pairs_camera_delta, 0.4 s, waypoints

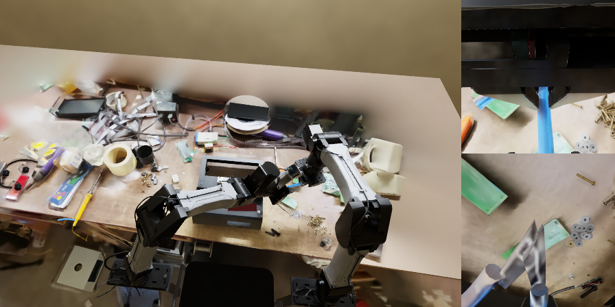R 261 107 925, -7 57 82, 34 79 -51, 9. L 209 117 909, 79 4 61, 35 80 -50, 36. Camera 971, 2 -54 -84

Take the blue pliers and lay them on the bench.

R: position x=+0 y=+0 z=+0 rotation rx=+0.1 ry=+0.0 rz=+0.1 grip=-9 | L: position x=+0 y=+1 z=+1 rotation rx=-0.1 ry=-0.1 rz=+0.1 grip=-10
